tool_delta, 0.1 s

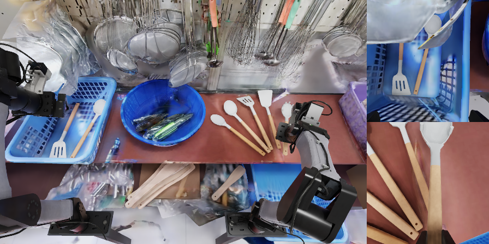R 420 707 424, 25 83 50, 94 -8 -33, 16. L -395 519 397, -2 87 48, 100 3 0, 92. Camera 825, 1 83 56, 100 -2 0

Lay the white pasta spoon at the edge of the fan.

R524553544490516518484 L500500500
